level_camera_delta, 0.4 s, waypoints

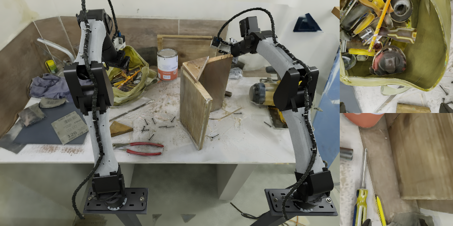R 232 563 825, -50 67 54, 25 -49 84, 44. L -224 523 676, 7 97 24, 96 0 -28, 86. Camera 724, -1 77 64, 100 1 0

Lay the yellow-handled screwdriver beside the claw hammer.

R501511499498500500501 L500500500500499500499
